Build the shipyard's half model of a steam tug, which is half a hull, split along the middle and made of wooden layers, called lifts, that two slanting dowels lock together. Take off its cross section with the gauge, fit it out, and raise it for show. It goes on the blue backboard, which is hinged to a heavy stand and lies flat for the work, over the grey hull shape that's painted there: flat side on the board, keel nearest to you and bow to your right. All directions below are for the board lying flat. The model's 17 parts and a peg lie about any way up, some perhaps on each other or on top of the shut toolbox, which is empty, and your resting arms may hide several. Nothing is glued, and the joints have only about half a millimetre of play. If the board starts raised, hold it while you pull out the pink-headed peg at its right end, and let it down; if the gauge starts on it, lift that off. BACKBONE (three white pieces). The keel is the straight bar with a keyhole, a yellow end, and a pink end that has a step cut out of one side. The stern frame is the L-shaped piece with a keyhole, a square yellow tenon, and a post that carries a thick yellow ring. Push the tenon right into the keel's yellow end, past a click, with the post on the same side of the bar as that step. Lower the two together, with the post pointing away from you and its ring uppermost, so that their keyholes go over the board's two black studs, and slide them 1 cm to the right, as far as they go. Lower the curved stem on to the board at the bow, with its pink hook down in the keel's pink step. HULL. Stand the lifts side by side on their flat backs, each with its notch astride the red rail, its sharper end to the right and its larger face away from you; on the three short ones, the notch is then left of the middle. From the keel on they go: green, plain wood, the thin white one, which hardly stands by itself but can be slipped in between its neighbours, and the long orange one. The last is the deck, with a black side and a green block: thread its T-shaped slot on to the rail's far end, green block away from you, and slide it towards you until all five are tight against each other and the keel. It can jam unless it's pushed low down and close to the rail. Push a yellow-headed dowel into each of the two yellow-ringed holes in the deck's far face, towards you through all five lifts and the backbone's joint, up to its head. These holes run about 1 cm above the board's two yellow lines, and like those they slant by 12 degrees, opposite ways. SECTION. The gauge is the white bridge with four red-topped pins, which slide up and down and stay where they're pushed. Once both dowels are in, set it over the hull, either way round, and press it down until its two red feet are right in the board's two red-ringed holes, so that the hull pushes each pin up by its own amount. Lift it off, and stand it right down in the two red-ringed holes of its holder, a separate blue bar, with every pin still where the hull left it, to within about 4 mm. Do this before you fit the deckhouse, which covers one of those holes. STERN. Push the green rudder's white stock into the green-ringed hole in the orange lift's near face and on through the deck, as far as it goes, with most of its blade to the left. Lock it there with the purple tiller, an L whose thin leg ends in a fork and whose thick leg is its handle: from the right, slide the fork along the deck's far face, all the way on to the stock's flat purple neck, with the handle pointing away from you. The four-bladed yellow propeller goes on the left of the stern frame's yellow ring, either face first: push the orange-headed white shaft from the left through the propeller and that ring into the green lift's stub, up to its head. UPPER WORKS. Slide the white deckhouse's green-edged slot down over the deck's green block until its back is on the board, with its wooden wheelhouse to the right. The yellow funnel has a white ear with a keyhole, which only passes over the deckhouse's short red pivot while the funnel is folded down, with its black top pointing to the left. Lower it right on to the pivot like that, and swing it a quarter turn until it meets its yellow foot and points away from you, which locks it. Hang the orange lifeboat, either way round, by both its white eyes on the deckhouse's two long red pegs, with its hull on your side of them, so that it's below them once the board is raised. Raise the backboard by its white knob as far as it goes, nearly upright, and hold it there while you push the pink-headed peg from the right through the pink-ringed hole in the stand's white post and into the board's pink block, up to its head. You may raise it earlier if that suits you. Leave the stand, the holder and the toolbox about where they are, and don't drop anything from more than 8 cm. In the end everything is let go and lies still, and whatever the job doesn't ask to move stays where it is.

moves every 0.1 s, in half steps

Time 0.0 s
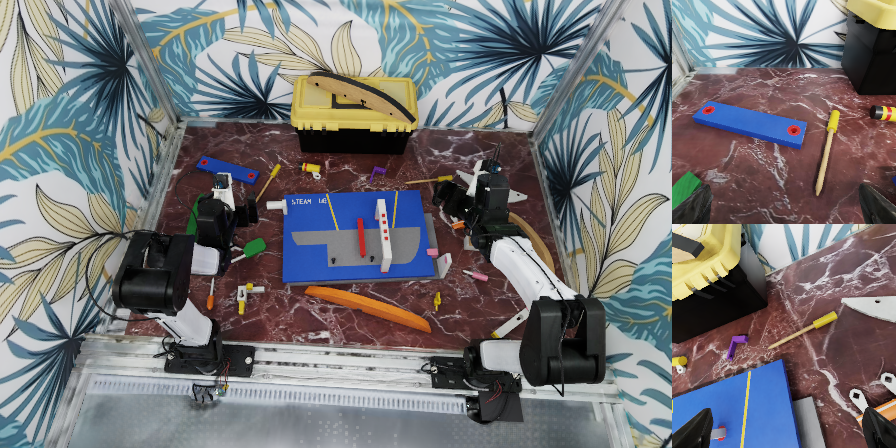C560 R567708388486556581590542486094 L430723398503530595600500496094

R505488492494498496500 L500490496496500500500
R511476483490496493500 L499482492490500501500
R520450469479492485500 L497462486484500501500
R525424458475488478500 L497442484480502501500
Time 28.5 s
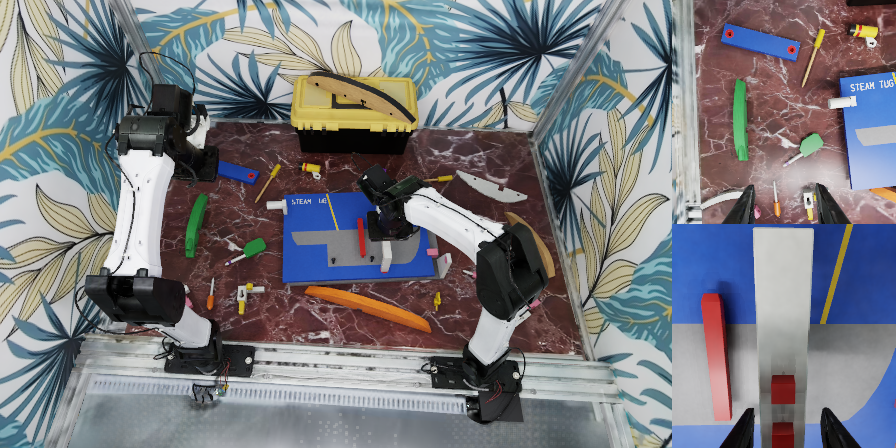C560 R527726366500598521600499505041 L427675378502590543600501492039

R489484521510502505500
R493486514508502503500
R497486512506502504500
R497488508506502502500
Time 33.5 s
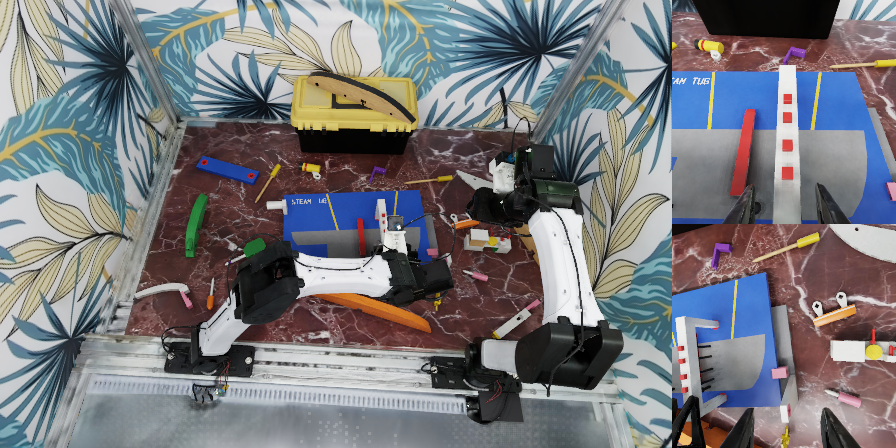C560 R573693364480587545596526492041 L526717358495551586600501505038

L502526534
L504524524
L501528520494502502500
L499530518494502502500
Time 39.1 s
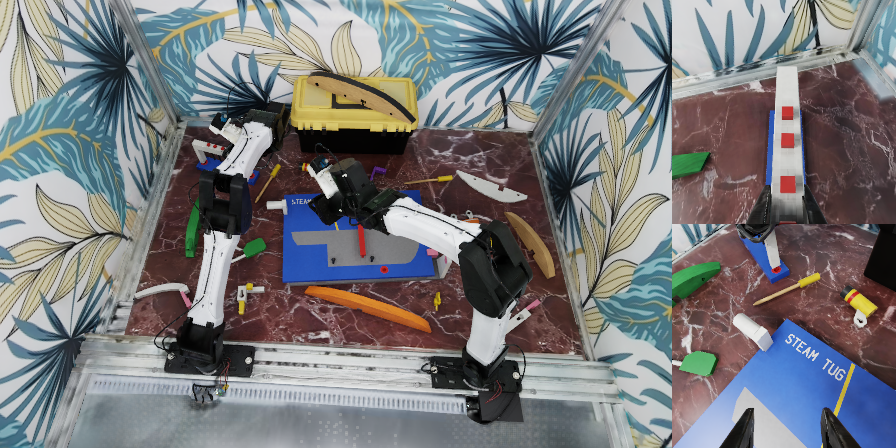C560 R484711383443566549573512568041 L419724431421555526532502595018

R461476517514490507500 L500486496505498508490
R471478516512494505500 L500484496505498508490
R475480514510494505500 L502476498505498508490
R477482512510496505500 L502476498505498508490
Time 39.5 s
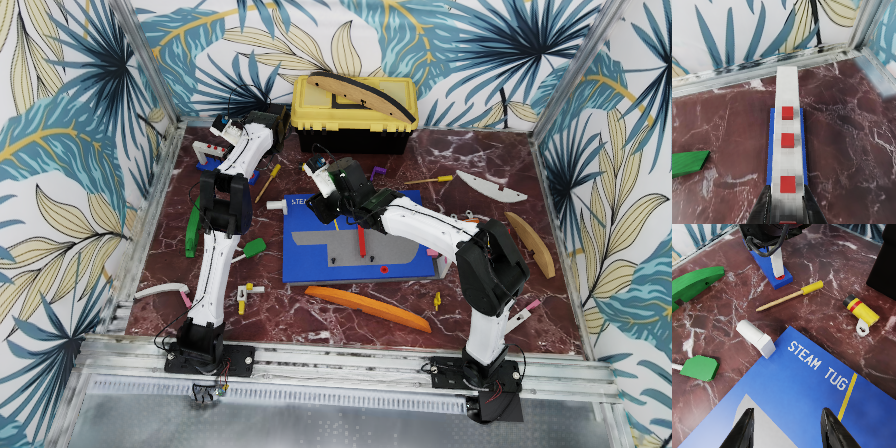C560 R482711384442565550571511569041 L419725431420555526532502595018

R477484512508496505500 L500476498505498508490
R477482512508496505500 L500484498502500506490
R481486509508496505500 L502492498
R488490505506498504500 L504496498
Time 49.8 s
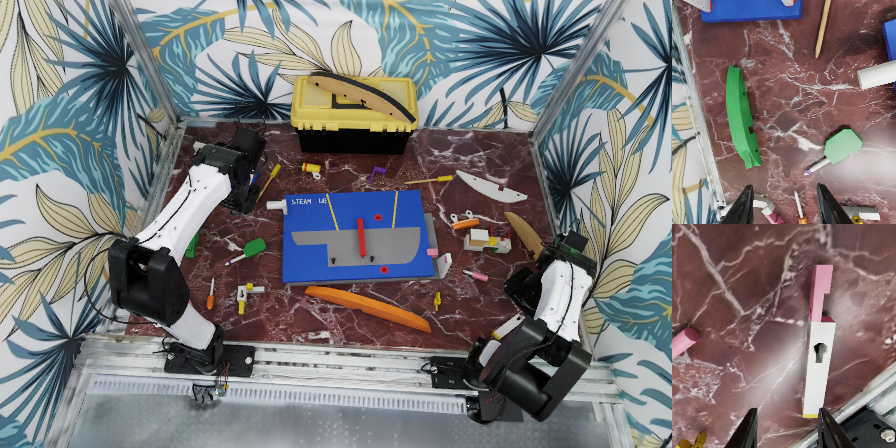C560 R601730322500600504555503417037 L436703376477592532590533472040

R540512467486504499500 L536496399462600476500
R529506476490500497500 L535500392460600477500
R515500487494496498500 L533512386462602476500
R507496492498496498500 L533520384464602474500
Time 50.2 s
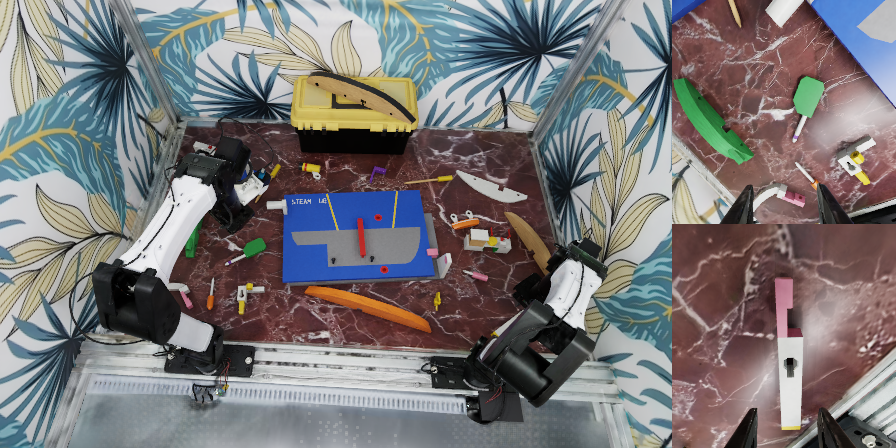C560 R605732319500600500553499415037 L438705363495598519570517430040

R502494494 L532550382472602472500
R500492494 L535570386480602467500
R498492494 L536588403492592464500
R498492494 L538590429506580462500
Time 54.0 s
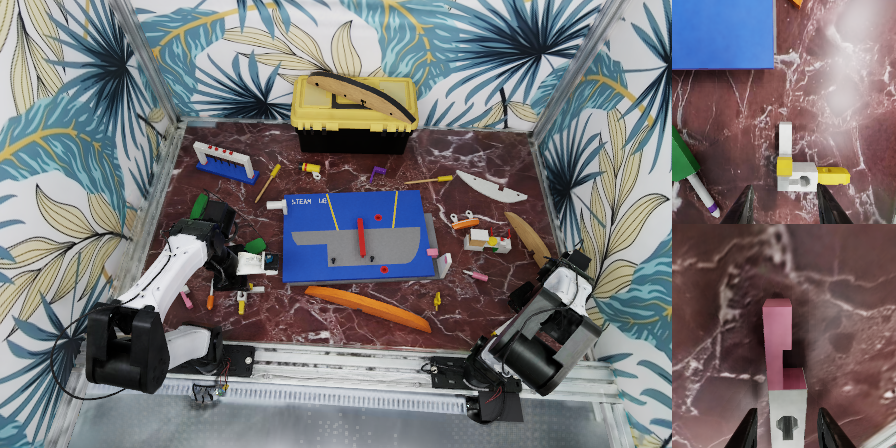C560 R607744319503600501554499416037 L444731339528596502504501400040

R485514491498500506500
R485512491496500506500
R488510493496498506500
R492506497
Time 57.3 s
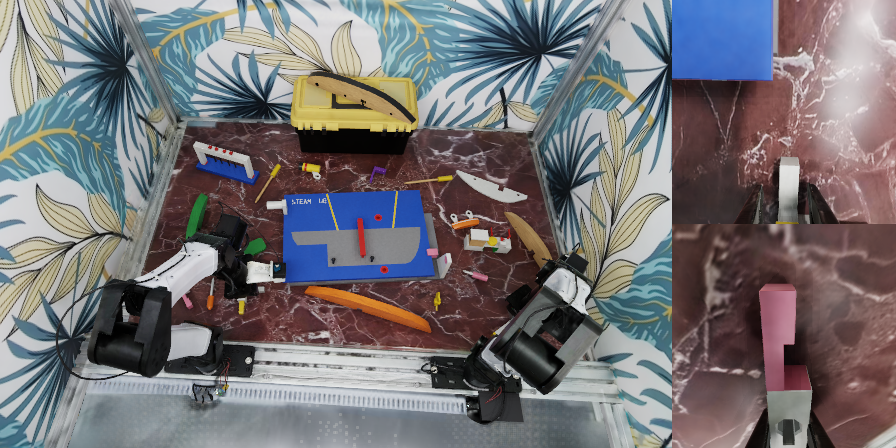C560 R605746318500600499554499416020 L446744339528596503506502400028

L504508494
L504506496
L504506496
L502504498
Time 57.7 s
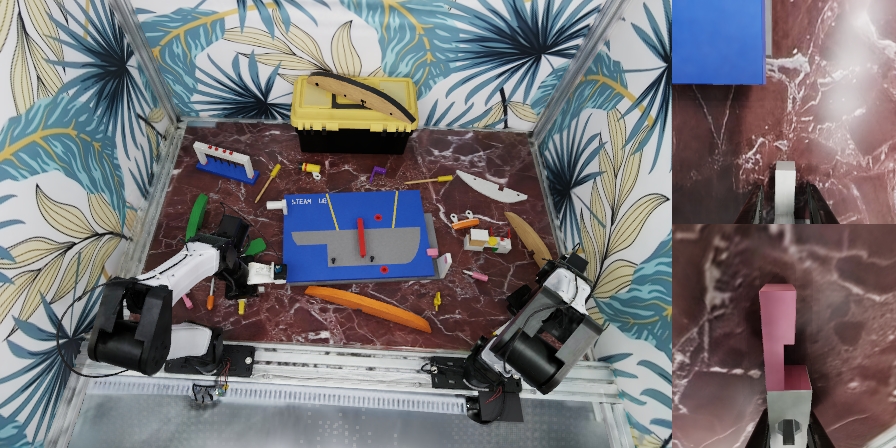C560 R605746318500600499554499416020 L447745339528596502505501400028

hold
hold
hold
L500500500500500502471
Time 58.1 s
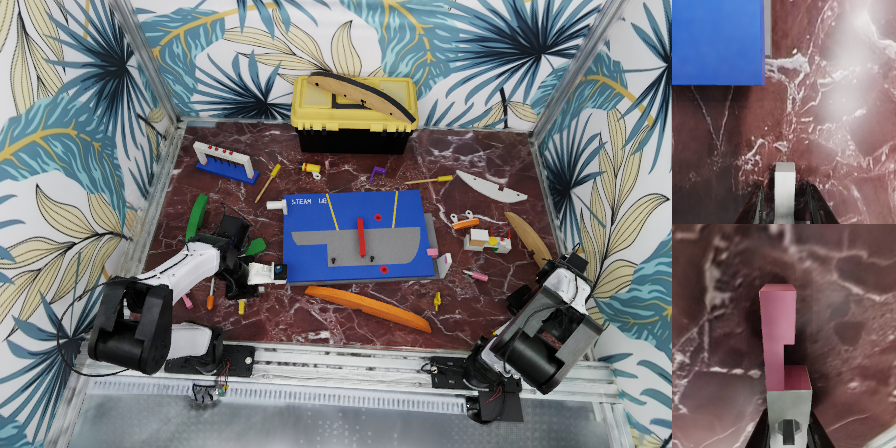C560 R605746318500600499554499416020 L447745339528596502505501400020

L500500500500500502471
L500500500500500500489
L500500500500500500489
L500500500500500500489
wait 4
R502474502 L500474500
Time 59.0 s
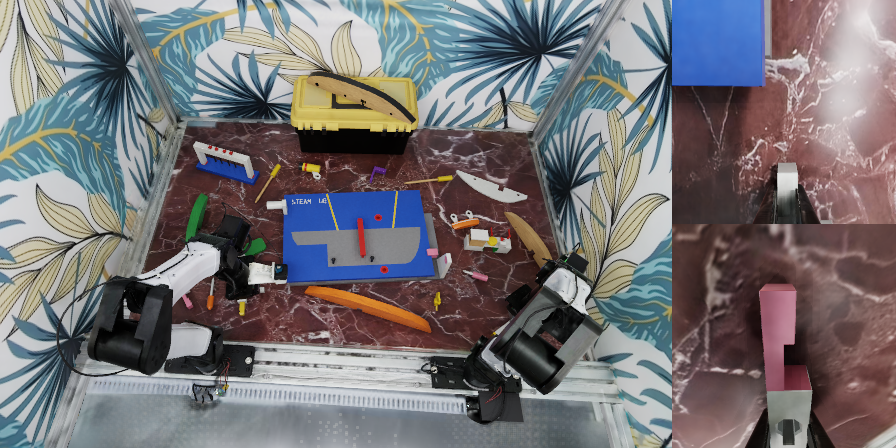C560 R606745318500600499554499416020 L447745339527596502505501400012

R502448504502500498490 L502446500
R507426550519494491490 L535426520489478487490
R506424588533490488490 L569414538480458473490
R494426619543484489490 L595422542463442462490
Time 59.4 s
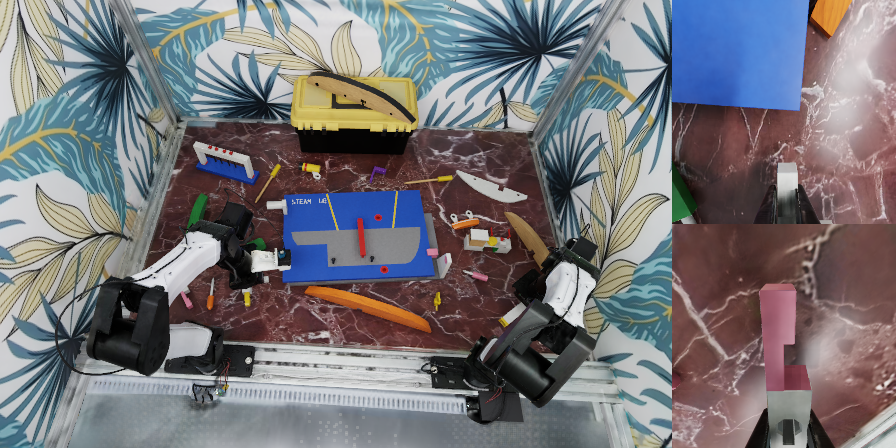C560 R608734327507599511559505419020 L452736343532595502514497401012

R489424635550484491490 L608432535451432457490
R479416642556484492490 L614434531441430458490
R475404646562484492490 L618432532437430458490
R463392641564482496490 L620434532429432460490
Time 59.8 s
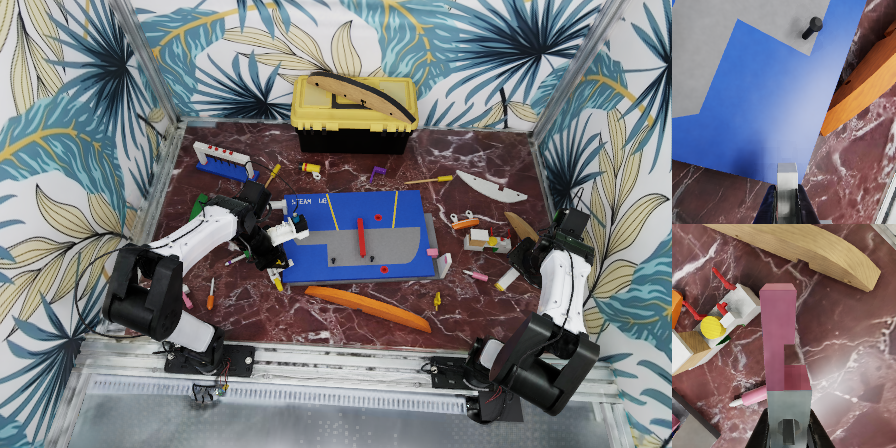C560 R604721347509593536569521431020 L468729350549587492542469414012

R455384635564482498490 L620436528425434463490
R438380628564478504490 L618442524420438467490
R424378623567476508490 L618446520418442469490
R407384618569472512490 L616452523416446471490
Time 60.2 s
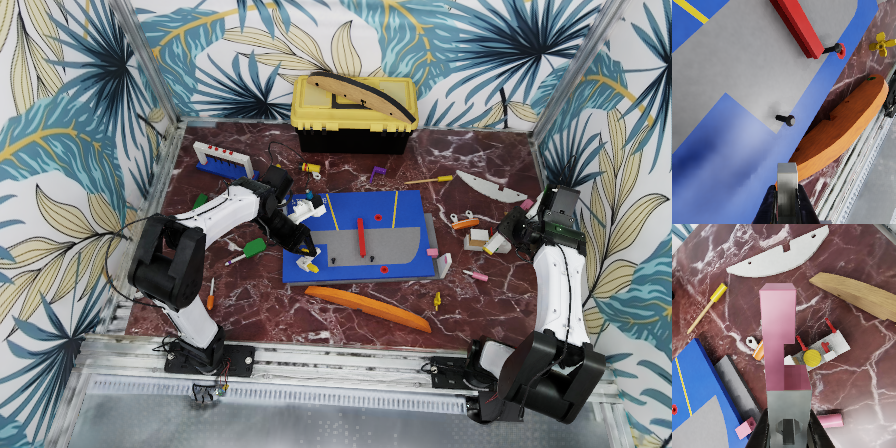C560 R593706364501579561577538449020 L485724354563575479557437447012

R395388617573468513490 L614456521412448474490
R381400614577464517490 L614460521410454478490
R373414608580462521490 L612462521411458480490
R366436591578460525490 L601464515415466483490
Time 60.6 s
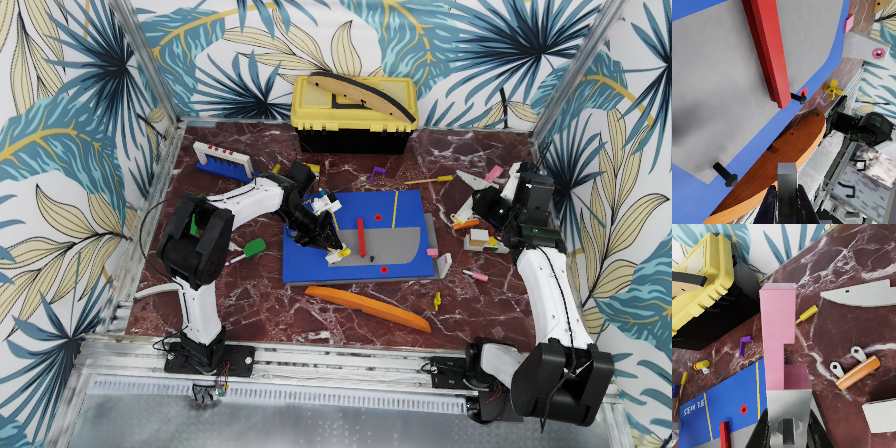C560 R574696378481556581581556480020 L501724356573559466560421493012

R365440581576458527490 L589466512421472485490
R365444555576458529490 L573468509431480488490
R364442531576456529490 L561468508443486490490
R363436489576454531490 L545470507457490491490
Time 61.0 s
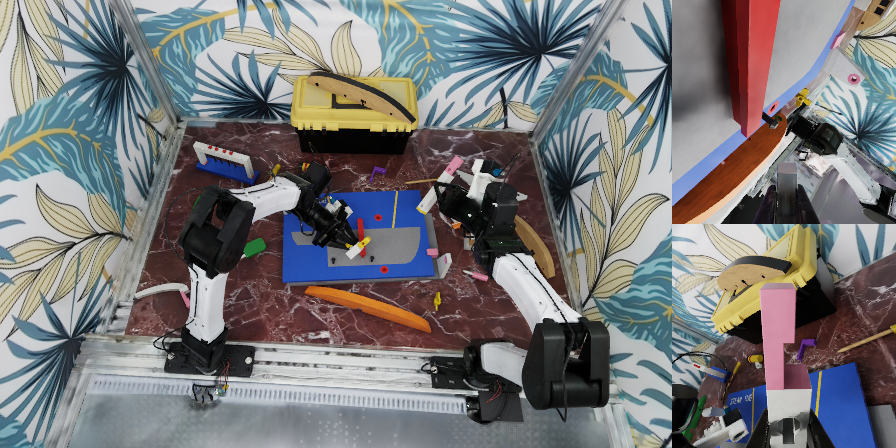C560 R553696384457530585574566513020 L511723356578546458559423525012

R365426461576452533490 L532472506469494490490
R383422433572454533490 L520474505481496489490
R401420420568456534490 L516476507489498491490
R427422421558464530490 L512478505493500490490
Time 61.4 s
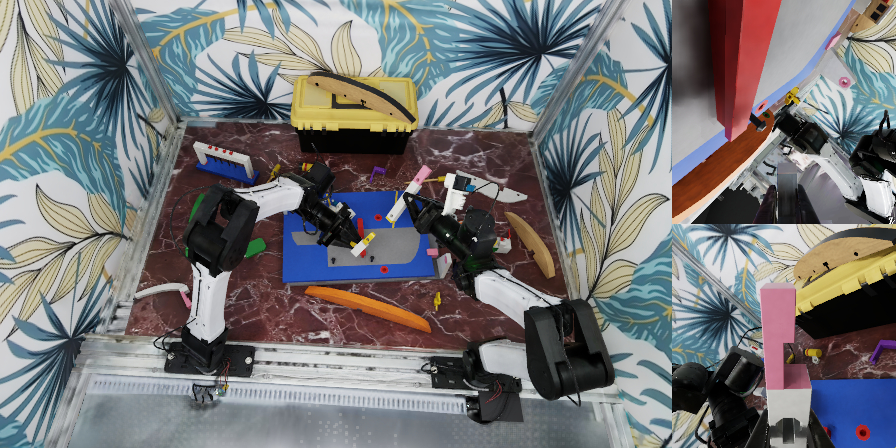C560 R534694375436503576557568546020 L513722357580541456557426534012

R443428424550468527490 L510480503495502490490
R464438438539478521490 L510480503497502490490
R477452451531484518490 L510482505497502490490
R488466469521490513490 L508484503499502492490
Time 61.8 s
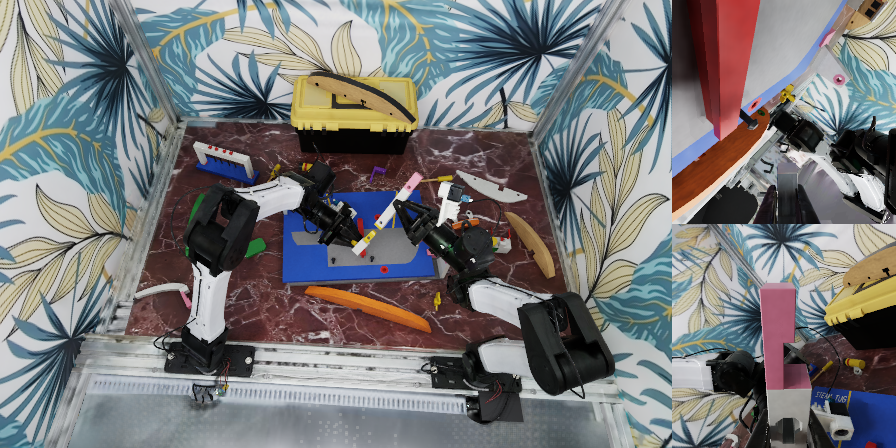C560 R528687367428486568546564562020 L514721357581539455556425535012

R495478478515494509490 L504490502
R497484484510496507490 L502496500
R497490486508496505490
R497494488506496504490
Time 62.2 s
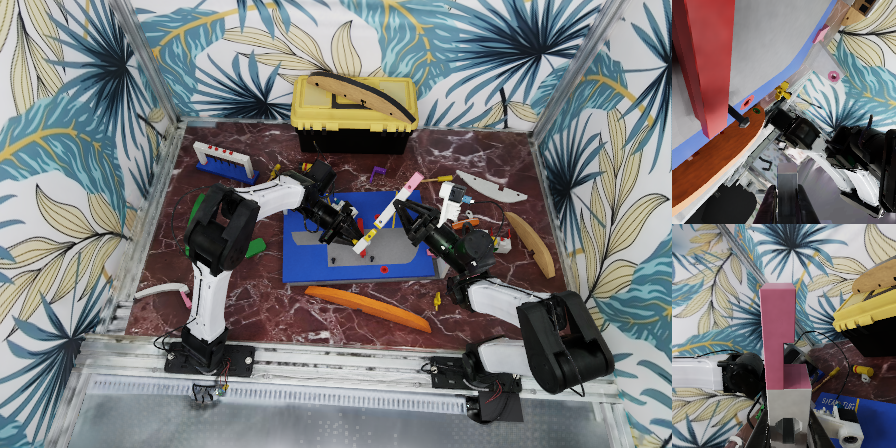C560 R528685366427482567544562565020 L514720357581537455554424535012

R497496490504498504490
R497498492
R500496494
R500496496
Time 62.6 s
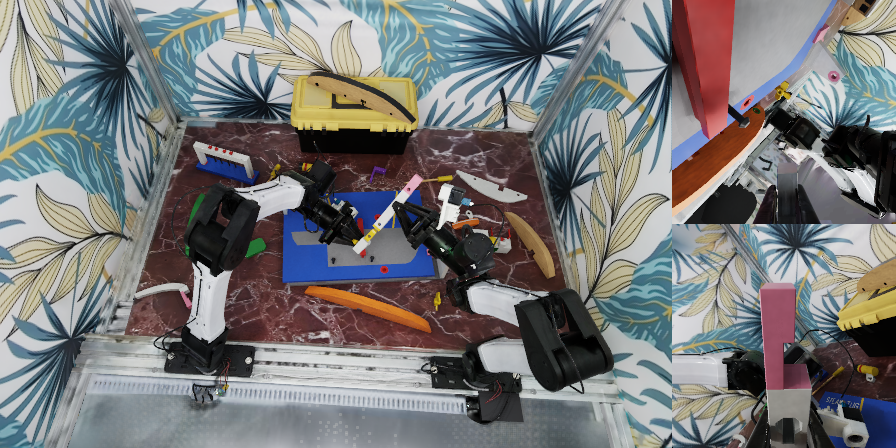C560 R528685365427481565543562566020 L514720357581537455554424535012

R502496498
hold
hold
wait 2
L500498500500498500490
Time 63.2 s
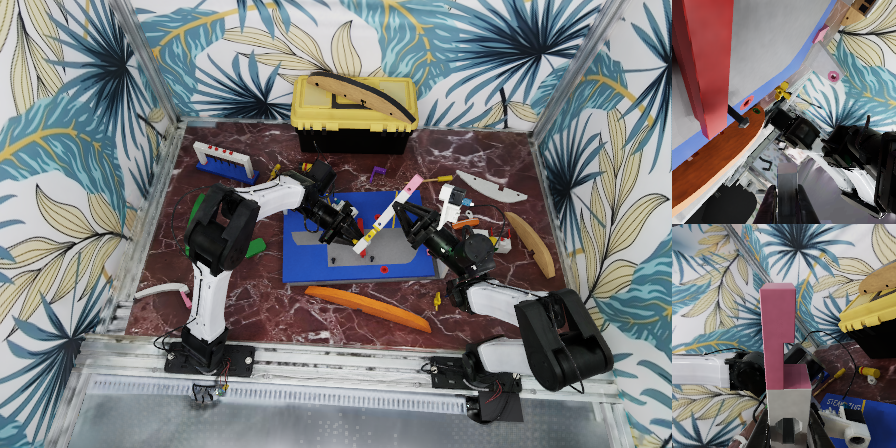C560 R528685365427480565542561567020 L514720357581537455554424535012

L500494500502496498490
L502492498
L500490494500494498490
L497486492
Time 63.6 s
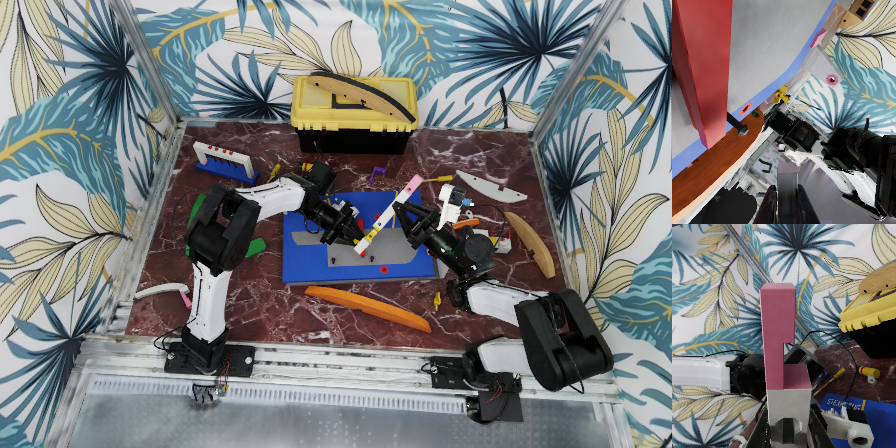C560 R528685365427480565542561567020 L515721357582536456553423535012

L496482494
L496476496
L496476496
L496478494
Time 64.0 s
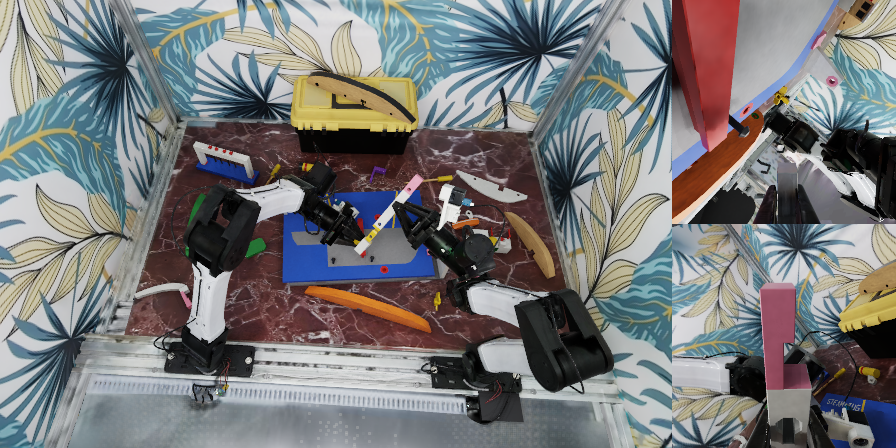C560 R528685365427480565542561567020 L515721357583536457553423536012

L496480494
L496482494
L498490498
hold
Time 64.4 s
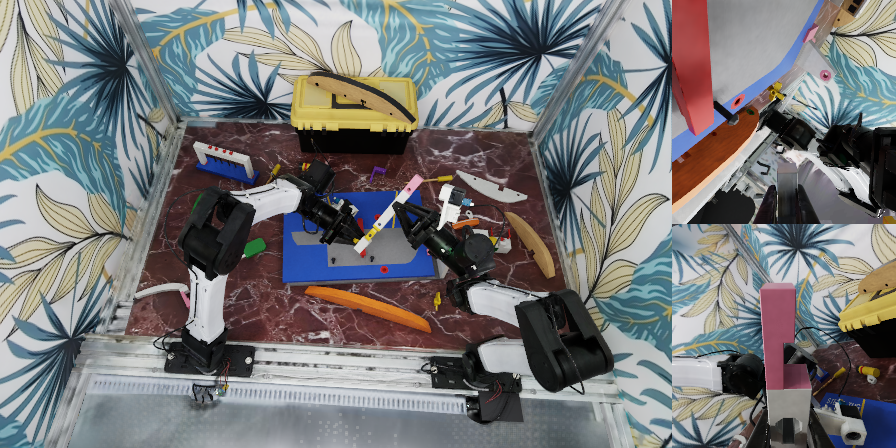C560 R528685365427480565542562566020 L515718357583536458552422535012

L498504498
L498504498
hold
hold
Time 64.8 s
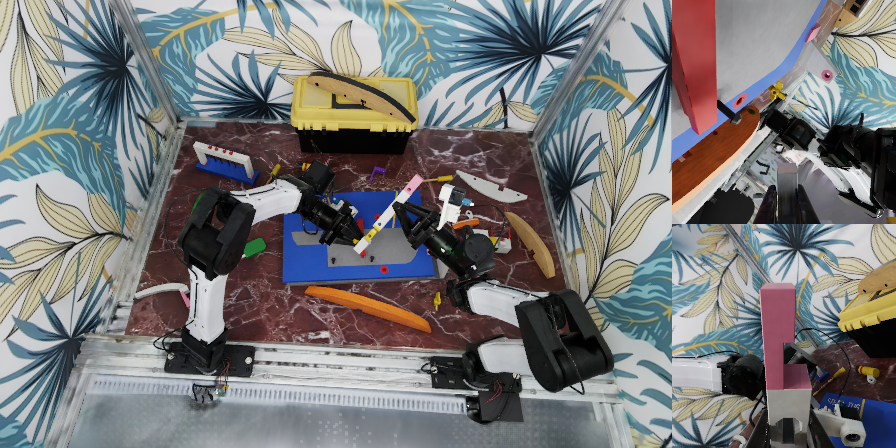C560 R528685365427480565542562566020 L514718357583536458552422536012

hold
L502498502
L504496504
L506494504
L506492506
L508490505
L510488505
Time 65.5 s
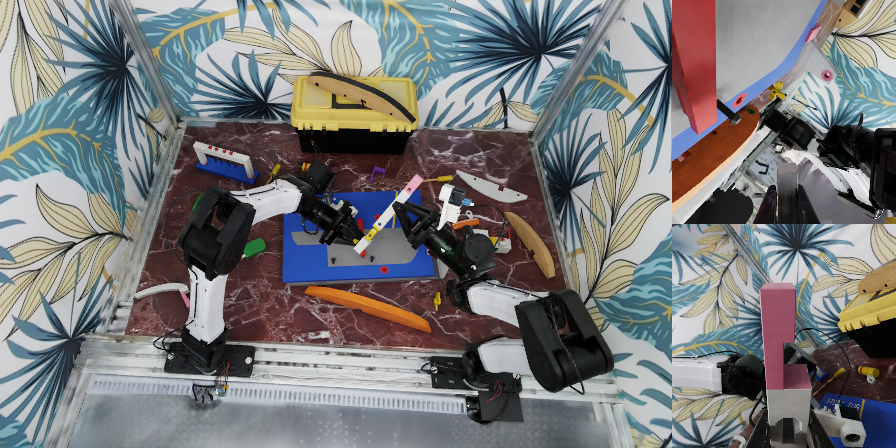C560 R528685365427480565543562566020 L515718357583536458552423536012

L510486507
L510486507
L511484509
L513484509
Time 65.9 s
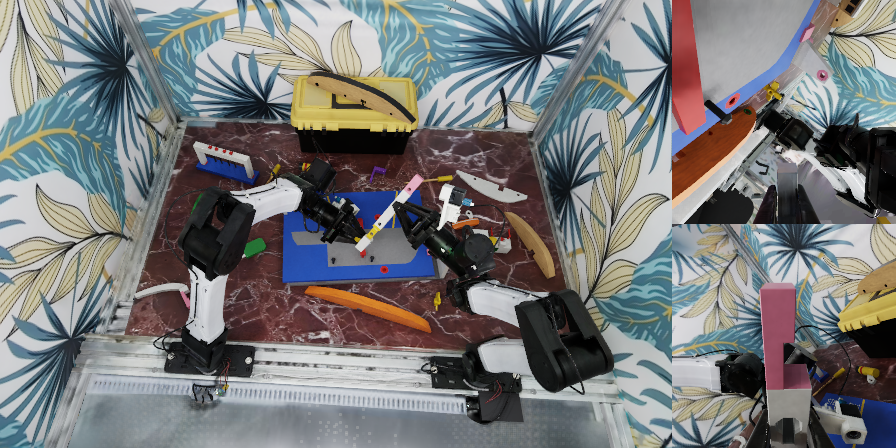C560 R528685365427480565542562566020 L515717357583536458552422536012

L510488507
L508490507
R498504502 L506494506
R498504502 L506494504
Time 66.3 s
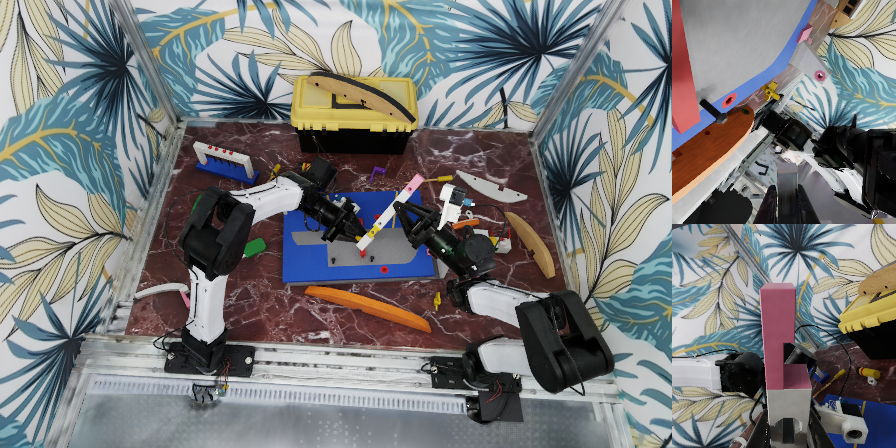C560 R528684365427480565542562566020 L516716358583536458552423536012

R498504502 L506494504
R498504502 L506494504
R498504502 L506496504
R498506502 L506498502
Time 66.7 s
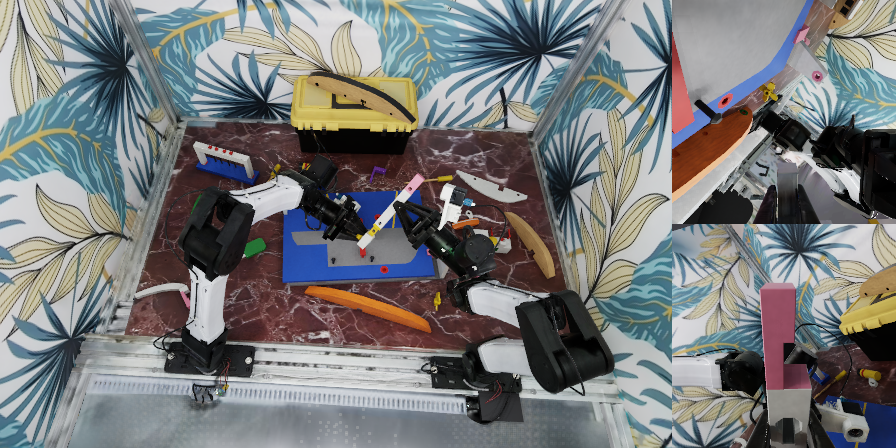C560 R528684365427479565542561567020 L516715358583537458552422535012

R498508502
R498506502 L502504498
R500506502 L500506498
L500504498
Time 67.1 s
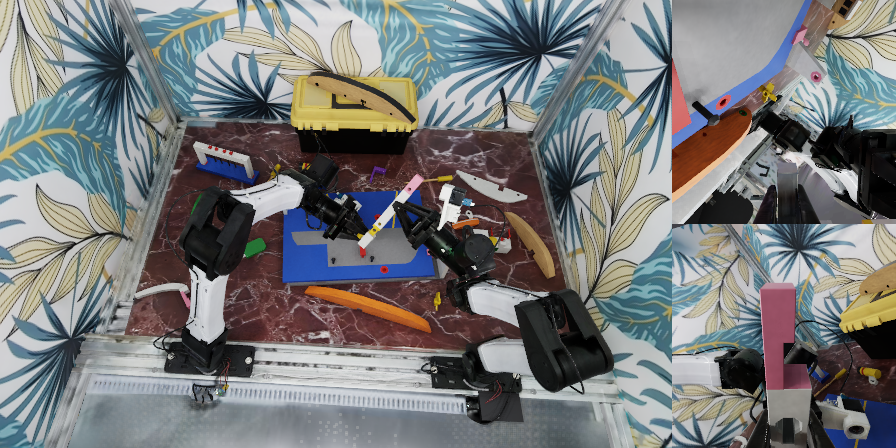C560 R528685365427480565542562567020 L517715358583537458552422535012

hold
hold
hold
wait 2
R498502500500498500490 L500494498498502498490
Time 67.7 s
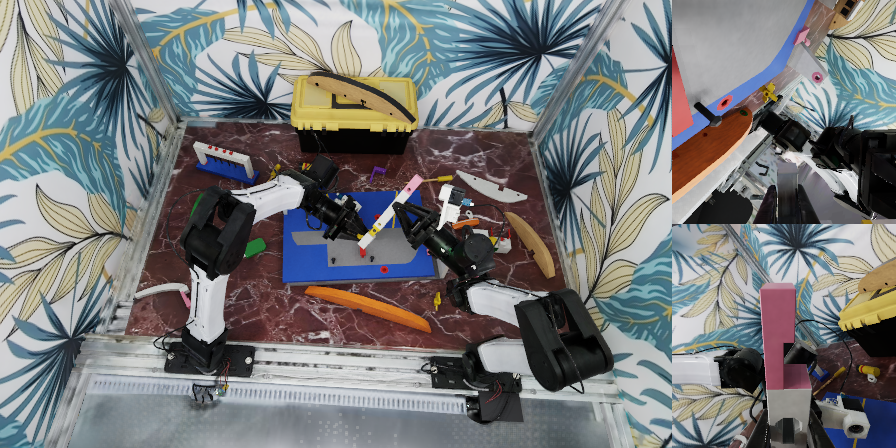C560 R528685365427480565542562566020 L517715358583537458552423536012

R498506498498498498490 L502490498
R496512496496496498490 L504484500500502494490
R494514494496494496490 L506480502501502492490
R494514496496496496490 L506478504501502492490
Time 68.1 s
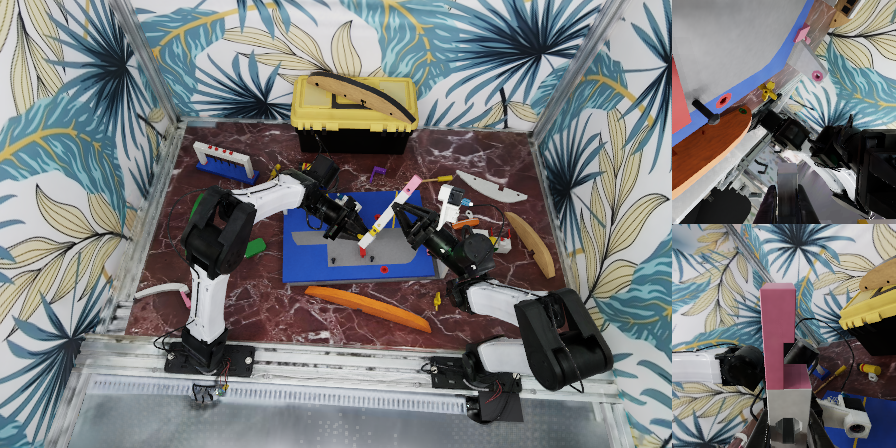C560 R527686365426481564542562566020 L517715358583536457552423537012

R496514496494496498490 L508476505502500494490
R496514498494498498490 L508476505502500494490
R496514498494498498490 L508476505
R496514498494498498490 L508476507
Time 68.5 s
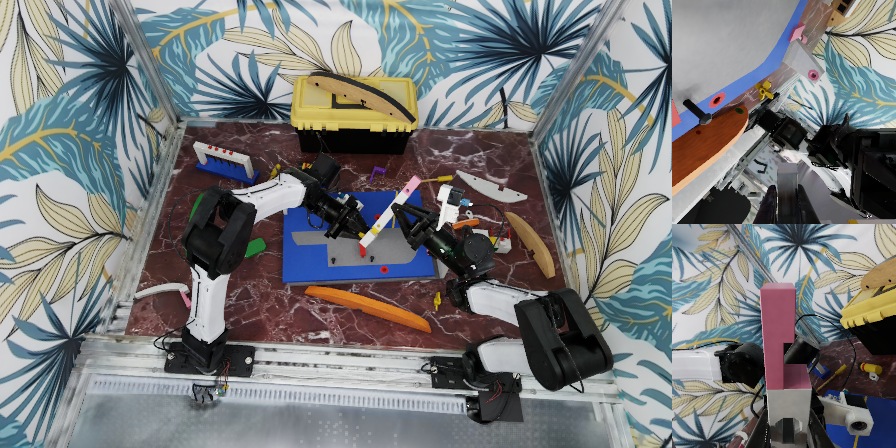C560 R527686364425481564541562567020 L518714359583535457552423537012

R498514498494498498490 L508474507
R498514500 L508476507
R498512500 L508476507
R498512500 L506478506
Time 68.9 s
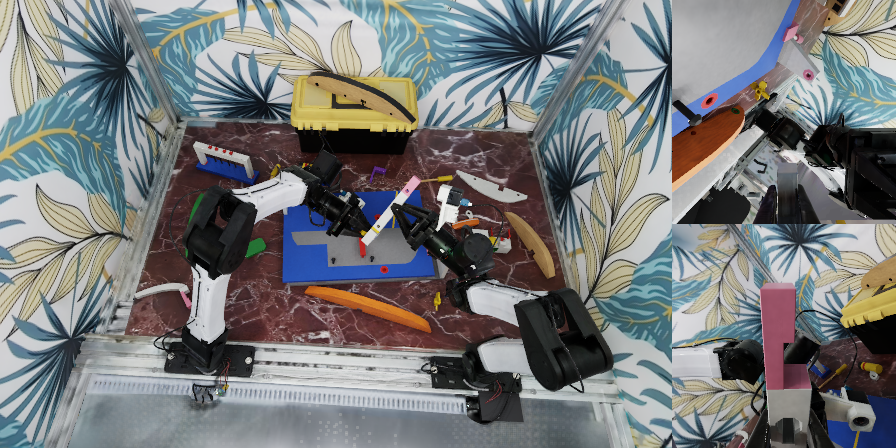C560 R527686364425481564541562567020 L519713359583535457552423537012

R498512500 L504480504
R498510500 L504482504
R500510500 L504480504
R500508500 L504480504
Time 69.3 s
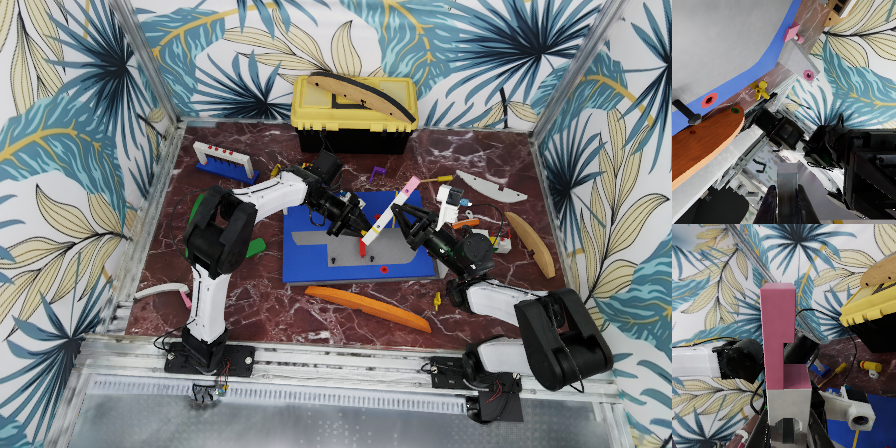C560 R527686364425482564541562566020 L519713359583535457552423537012

R500508500 L504480506504500494490
R500508500 L504480506504500494490
R500508500 L504482504504502494490
R500508500 L502482504504502496490
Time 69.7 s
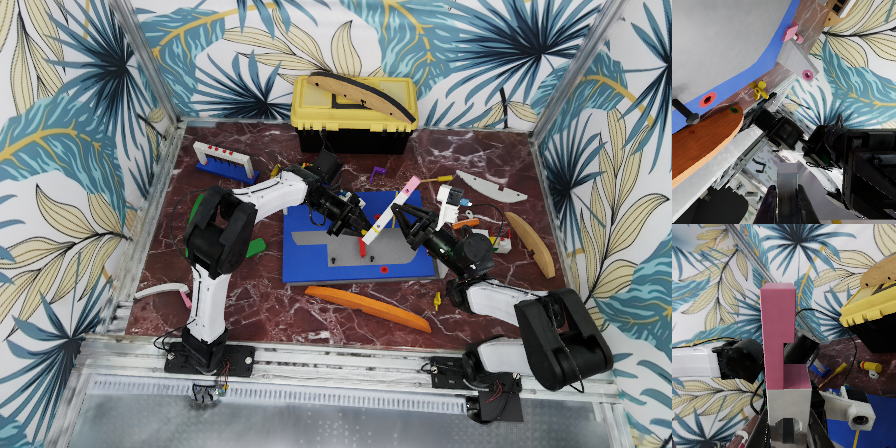C560 R527686364426481564541562566020 L519712359583535457552423537012

R500508500 L502484504504502496490
R498510500 L502488502504500496490
R498514498 L502492502504500496490
R498514498 L502492502
R498514498 L502492502
R498514498496498496514 L502494500
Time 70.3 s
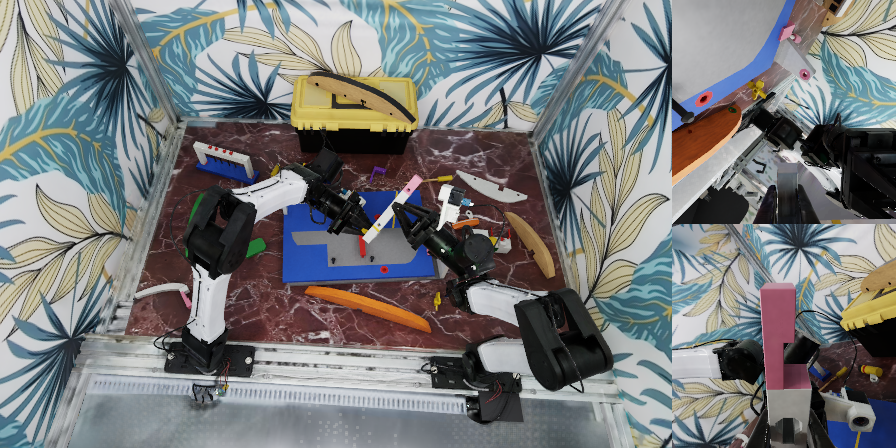C560 R527685365426480564541562567020 L519711360583535457552423537012

R496514498496498496510 L500494500
R496514498496498496508 L500494500
L496500496
R502494504 L496500496
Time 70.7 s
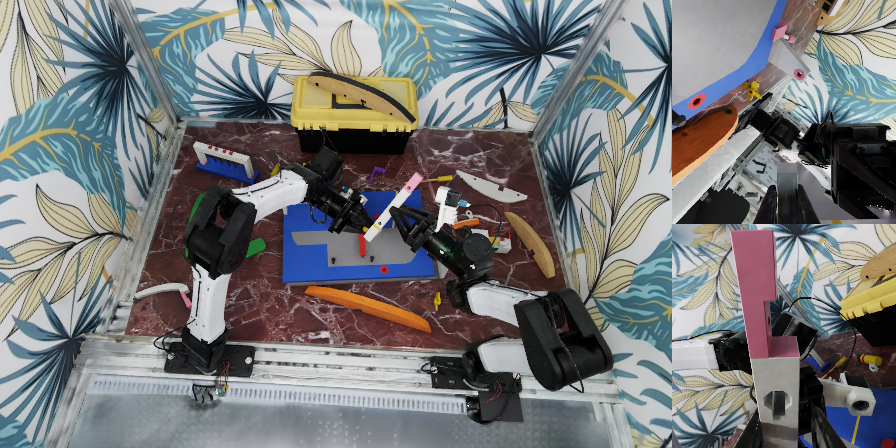C560 R526688364424484563541563566030 L520710360584534457550421536012

R502494504 L496500496
R502494504 L496502496
R502494504 L496502496
R502494504 L496502496
R517498491 L496500496
R533502478 L496502496
R548506469496504496500
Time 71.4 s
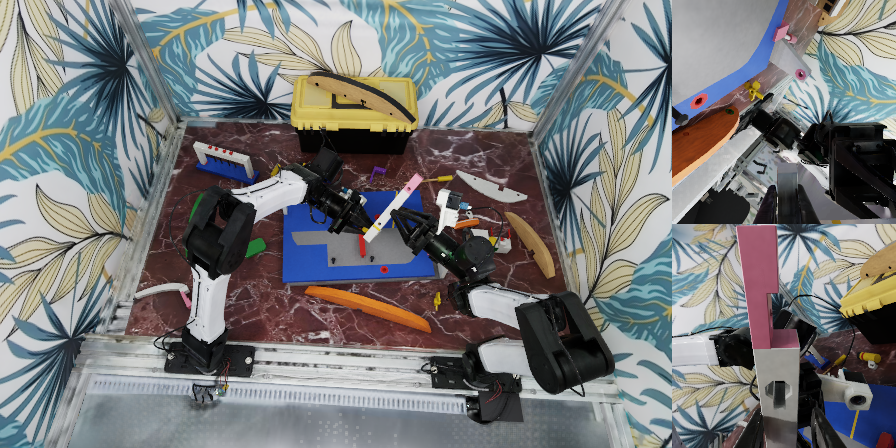C560 R528689362424485563542563565029 L520710360584534458550421536012

R560502468492506493500
R555498482485506487500
R535490484485500483500 L498518502496498506490
R525494490480498477500 L500530506495498510490
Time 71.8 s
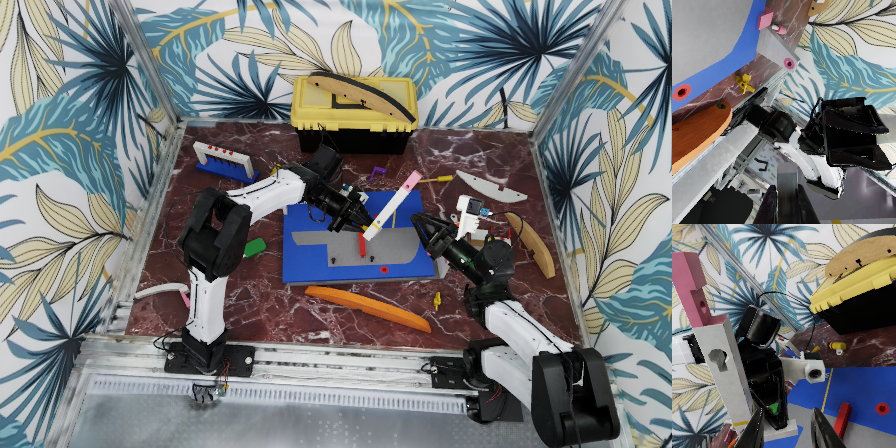C560 R539691361430497571552567554029 L520706359585531457547418533012

R524490496478498475500 L498530506495498510490
R530488496476500471500 L500530506495498510490
R534492496474500470500 L501528508497498508490
R538494494470502466500 L493528510507496518490
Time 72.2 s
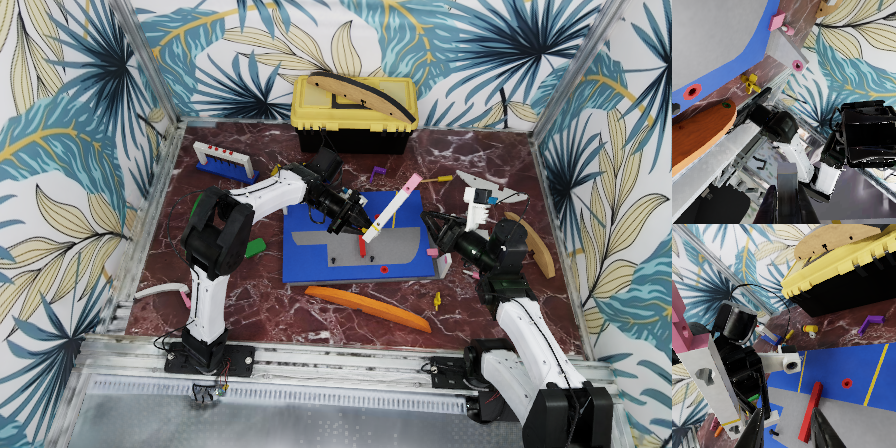C560 R545692362434519573563566540029 L519709359583533456550421536012

R540494493468502464500 L481524509518494527490
R548494493463504460500 L463522510535494542490
R558498496459506457500 L448524509546494555490
R570502497455510451500 L436518508556494563490
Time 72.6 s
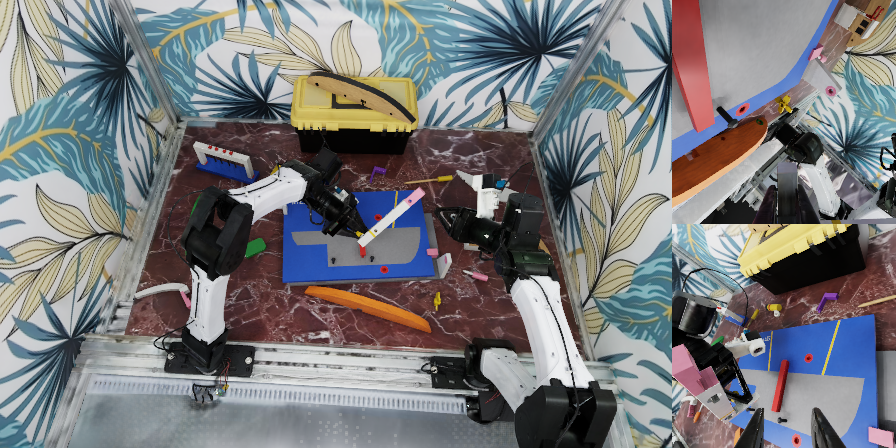C560 R554692364445548568577560521029 L514716360575555464565430528012

R578504497448514445500 L430510509562494566490
R578502495450514445500 L428510507565494570490
R576500493454512447500 L425520511563492572490
R568500492463512456500 L419530513561490574490
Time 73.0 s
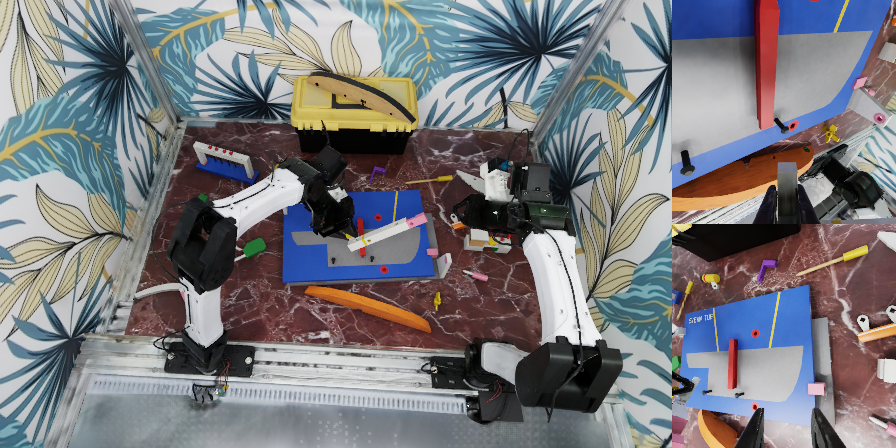C560 R565694365465578552591540500029 L507718361553583485585448510012

R558496492471510462500 L413536516561488576490
R542488495484508473500 L409532518561486578490
R530480502495506480500 L409524524563486576490
R518476507503504490500 L419524525558486564490
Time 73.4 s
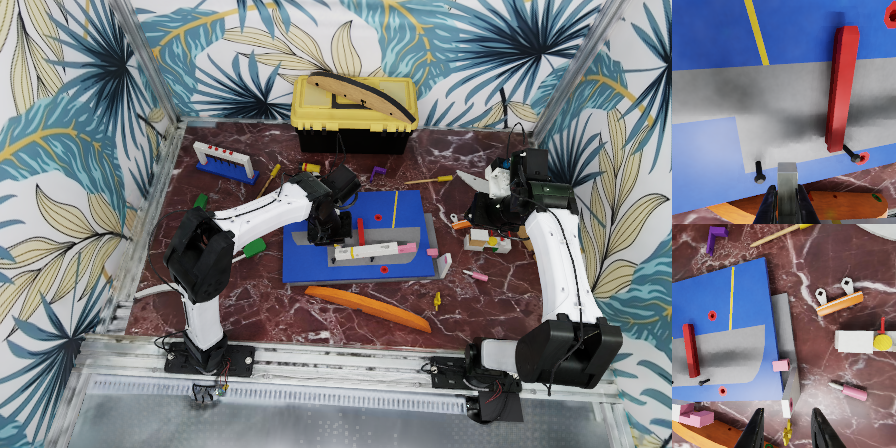C560 R572697362480590539596526491029 L497725360520598509598480500012

R509472513510502495500 L429528523552486553490
R503470520514500499500 L449524521538488534490
R499466522516498501500 L471512524529490518490
R500466524518498501500 L488496525522490505490
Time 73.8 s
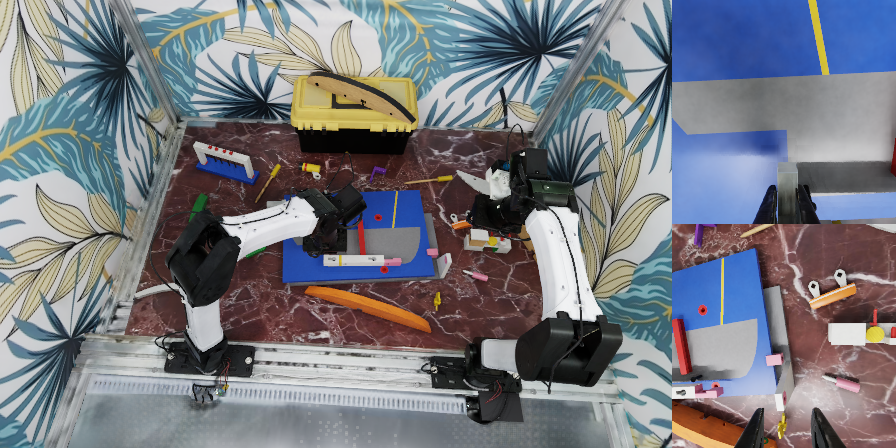C560 R573697361482591537597524490029 L490730360502598522600498500012

R498464526518500501500 L493490520518492501490
R498470524516500501500 L495490514514492501490
R497476518514500503500 L493490510512494501490
R499484512510500503500 L495490508510494501490
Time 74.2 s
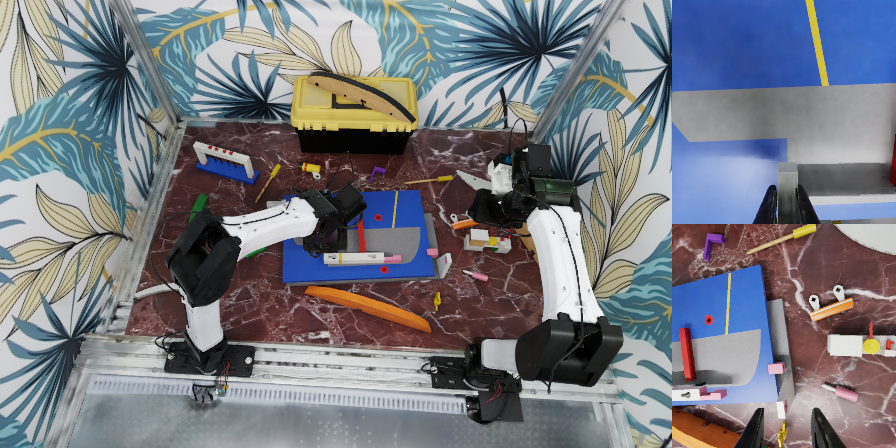C560 R573694364482589542597524492029 L490731362501597525600499500012

R496490506506500504500 L495490508510494501490
R496492502 L494490506508494499490
R498494498 L496490504506496500490
R498496498 L496492504
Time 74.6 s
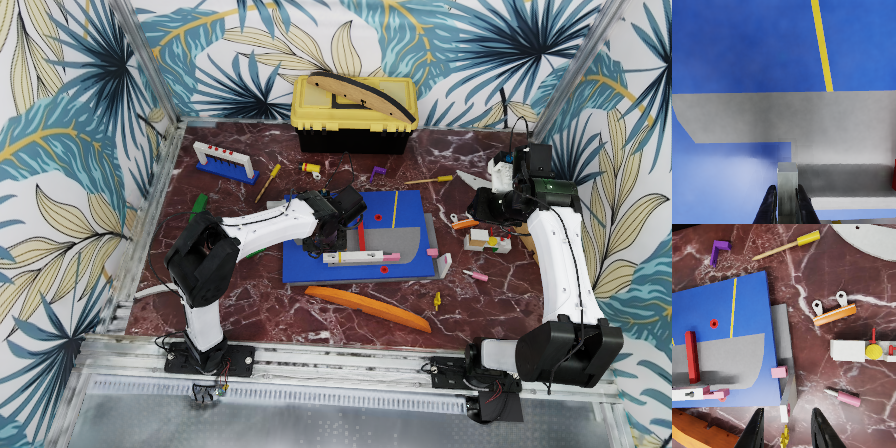C560 R573693364481588544597525493029 L490730362500596528600499503012

L500494502
hold
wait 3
L500502500500500498490
L500506502
